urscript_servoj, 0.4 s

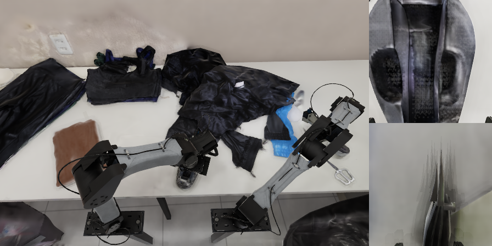R joints -50 143 124 -72 0 -68, 306 -599 25, -1 1 -100, 30 -95 -1, 42. L joints -60 99 66 -46 -9 -40, 197 -57 71, 23 -10 -97, -32 -95 2, 91. Camera -120 -30 865, 54 0 -84, -2 -100 -1
servoj([-0.8770, 2.4902, 2.1678, -1.2588, 0.0067, -1.1783]) # right
rq_move(139) # right
servoj([-1.0398, 1.7257, 1.1522, -0.7949, -0.1525, -0.7062]) # left
rq_move(4) # left

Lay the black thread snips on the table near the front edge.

rq_move(138) # right
servoj([-1.0185, 1.6987, 1.1530, -0.8399, -0.1496, -0.6760]) # left
rq_move(0) # left
